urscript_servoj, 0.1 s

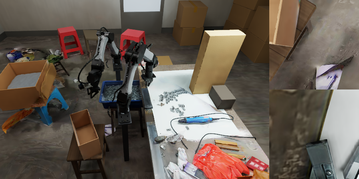R joints 50 115 74 -52 1 -52, 222 -48 254, -2 -4 -100, 98 20 -3, 11. L joints -113 123 80 -25 18 36, -231 -102 248, -42 -20 -89, -46 89 2, 44. Camera -40 -1077 1091, 11 76 -64, 99 -15 0
servoj([0.8750, 1.9997, 1.2915, -0.9098, 0.0149, -0.9018]) # right
rq_move(224) # right
servoj([-1.9725, 2.1541, 1.3973, -0.4420, 0.3123, 0.6269]) # left
rq_move(134) # left

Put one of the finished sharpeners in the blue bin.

servoj([0.9252, 1.8823, 1.2746, -0.9731, 0.0010, -0.8003]) # right
rq_move(255) # right
servoj([-1.9467, 1.9797, 1.2139, -0.4154, 0.2611, 0.5709]) # left
rq_move(131) # left
